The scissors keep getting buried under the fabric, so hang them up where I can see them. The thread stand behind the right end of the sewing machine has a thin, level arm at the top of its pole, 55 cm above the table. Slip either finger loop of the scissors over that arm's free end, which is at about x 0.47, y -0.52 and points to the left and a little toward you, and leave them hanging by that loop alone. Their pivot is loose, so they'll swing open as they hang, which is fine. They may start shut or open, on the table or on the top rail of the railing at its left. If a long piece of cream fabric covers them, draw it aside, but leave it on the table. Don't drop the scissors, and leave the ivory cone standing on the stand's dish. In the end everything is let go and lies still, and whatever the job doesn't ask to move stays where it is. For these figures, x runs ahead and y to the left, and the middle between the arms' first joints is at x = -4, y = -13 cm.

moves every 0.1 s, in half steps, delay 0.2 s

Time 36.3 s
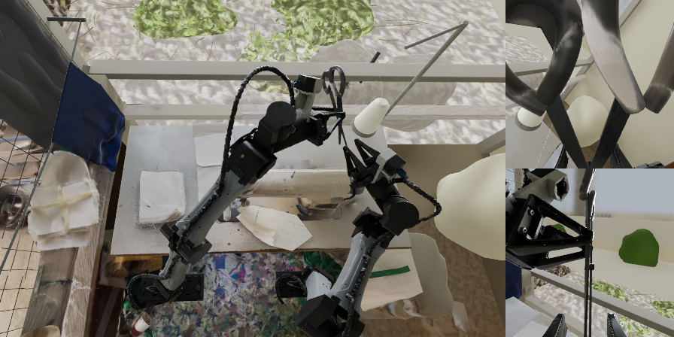C568 R560644328444479580583493556033 L555635340590505544538442428034

R477480552500504500493 L496496498
R481482538 L496494498
R492486521502504498474 L498494498
R493484507504502496475 L500496498
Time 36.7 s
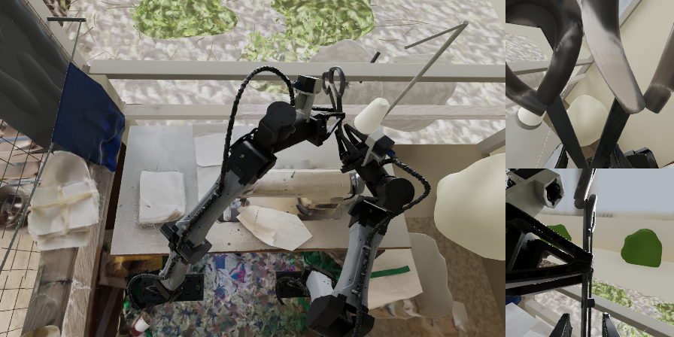C568 R556642336445480581583494555024 L555635340590505544538442428034

R500484504504504498491
R504484504504504498493 L502498496
R504484504504504498493 L502500496
R504484504504504498493 L502500496
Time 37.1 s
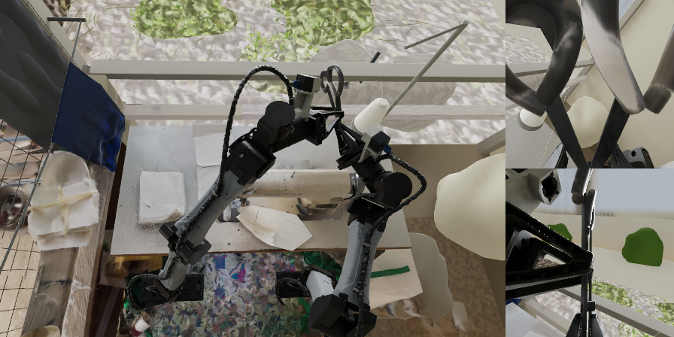C568 R554642337444481581583494556008 L554635340589505545539442429034

R504486504504504498493 L502500496500502500524
R504488502 L502502496500502502524
R504492502 L502506498498502502522
R499484494506502499493 L504516504
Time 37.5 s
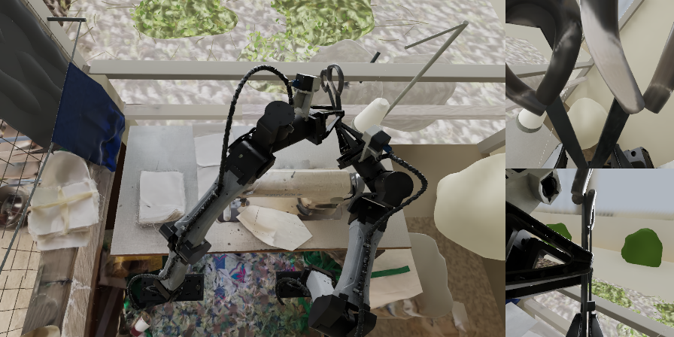C568 R555643338445482582584494555008 L554632339590502544537442427056

R489474483512498495493 L507530515495498508500
R488472481513496493493 L509534517493496507500
R488472481513496493493 L509534517493496507500
R507476493510496495493 L509536517493496507500
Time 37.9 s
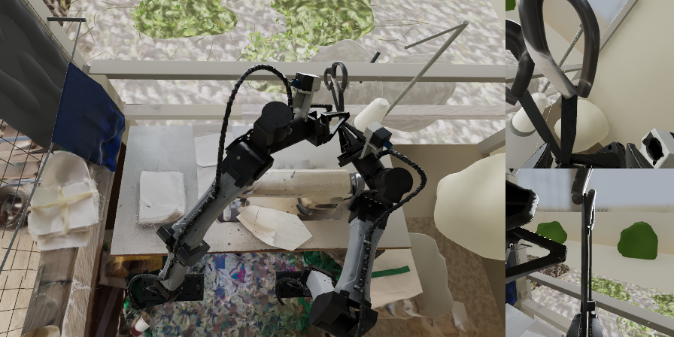C568 R557644339448482584585497552008 L553630337590500543536443426057

R524480502508496495493 L509534517493498507500
R548490520504498498493 L509530515494498505500
R571508542 L507526513496498504500
R572524550491498509493 L503514506
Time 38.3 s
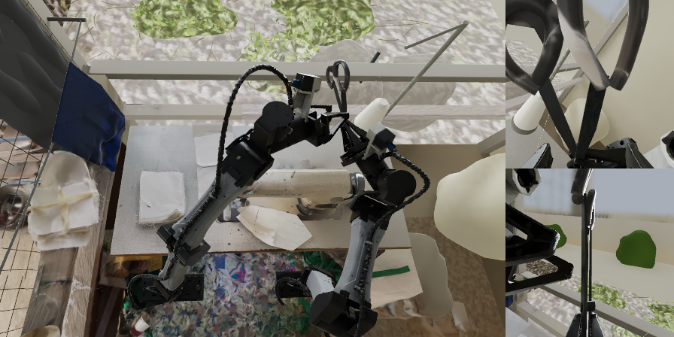C568 R559638338447478582585489552008 L554632338590503543537442427057

R574530552487498513493 L500504504
R570526548489500513493 L498496502
R565516542491500509493 L498496500
R565516540493500509493 L498496498
